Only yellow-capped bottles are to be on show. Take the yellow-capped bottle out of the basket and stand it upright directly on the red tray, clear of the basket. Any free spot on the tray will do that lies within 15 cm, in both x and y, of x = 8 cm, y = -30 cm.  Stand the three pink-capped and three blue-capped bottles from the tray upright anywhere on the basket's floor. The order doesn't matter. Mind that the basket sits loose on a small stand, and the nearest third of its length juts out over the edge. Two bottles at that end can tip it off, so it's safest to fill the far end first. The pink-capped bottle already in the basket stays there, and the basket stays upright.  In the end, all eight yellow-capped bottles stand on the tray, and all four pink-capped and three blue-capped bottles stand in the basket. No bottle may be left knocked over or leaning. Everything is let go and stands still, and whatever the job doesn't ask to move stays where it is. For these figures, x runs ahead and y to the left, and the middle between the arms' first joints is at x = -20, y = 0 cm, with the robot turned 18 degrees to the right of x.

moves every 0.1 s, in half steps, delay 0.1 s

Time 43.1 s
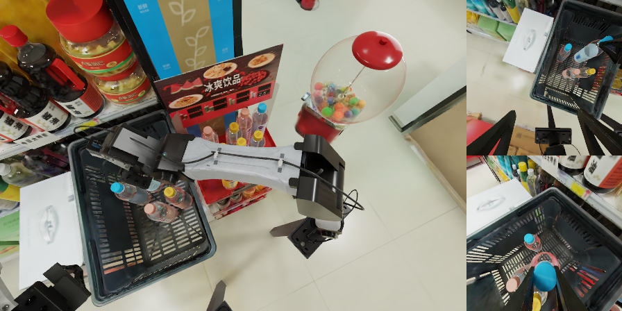C569 R432636295432572517524500597028 L426604230470590532573500569092

R475510483502496511490
R475516483502496511490
R470516487503496514490
R466520487502496516490
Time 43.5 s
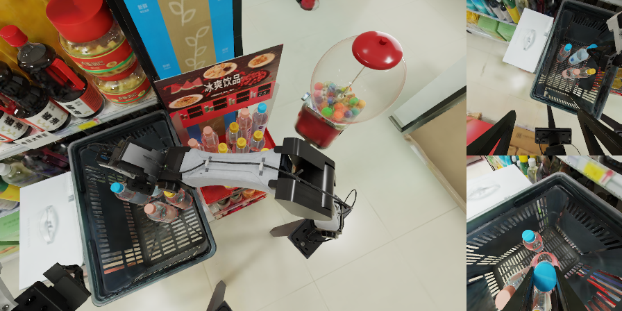C569 R430648293432572516522500597028 L426604230470590532573500569092

R473502487501498513490
R482502488502498508490
R485494490502498508490
R481490492502498511490
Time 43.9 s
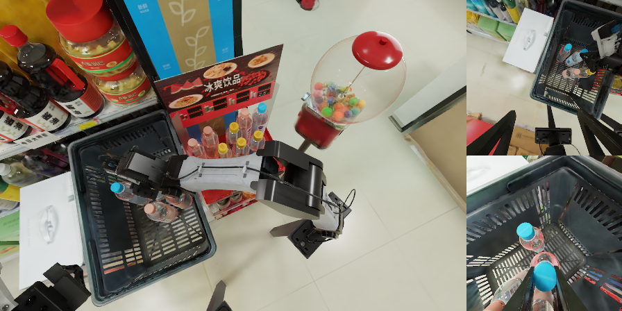C569 R429658292434573515522500598028 L426604230470590532573500569092

R483488493501498510490
R483482493501498510490
R484480494502500508490
R487486494500500507490
